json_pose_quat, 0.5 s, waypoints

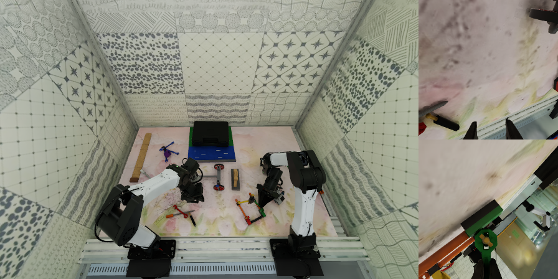R 173 -194 48, -73 46 -51, -68 -38 63, 6. L 189 102 77, -17 -43 -89, 8 -90 42, 27. Camera -99 53 877, 64 0 -77, -1 -100 -1
{"right": {"position": [0.173, -0.194, 0.048], "rotation": [0.066, 0.668, -0.554, -0.492], "gripper": 0.006}, "left": {"position": [0.189, 0.102, 0.077], "rotation": [0.220, 0.971, 0.022, -0.091], "gripper": 0.027}}

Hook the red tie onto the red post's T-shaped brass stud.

{"right": {"rotation": [0.067, 0.670, -0.554, -0.489], "gripper": 0.000}, "left": {"position": [0.181, 0.181, 0.072], "rotation": [0.044, 0.911, 0.357, -0.200], "gripper": 0.025}}
